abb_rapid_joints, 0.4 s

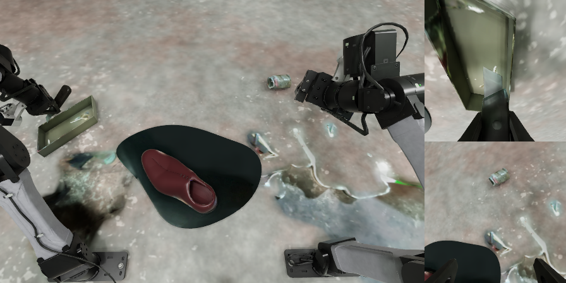R joints 11 80 90 -59 7 30, 360 -267 292, 65 1 -76, -28 -93 -25, 87. L joints 25 131 125 -73 11 -108, 456 500 113, 24 -9 -97, 74 66 12, 28. Camera -4 1 724, 48 -3 -88, -1 -100 2
T_ROB_R: MoveAbsJ [10.9,79.8,89.6,-59.1,7.0,30.0], vmax, fine, tool0;
T_ROB_R: g_MoveTo 87.5;
T_ROB_L: MoveAbsJ [24.8,130.8,125.3,-73.4,11.1,-107.5], vmax, fine, tool0;
T_ROB_L: g_MoveTo 28.0;

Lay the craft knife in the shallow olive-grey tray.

T_ROB_R: MoveAbsJ [8.5,81.1,91.5,-61.8,6.4,24.6], vmax, fine, tool0;
T_ROB_R: g_MoveTo 88.5;
T_ROB_L: MoveAbsJ [25.7,133.0,125.6,-77.5,12.9,-108.4], vmax, fine, tool0;
T_ROB_L: g_MoveTo 0.0;
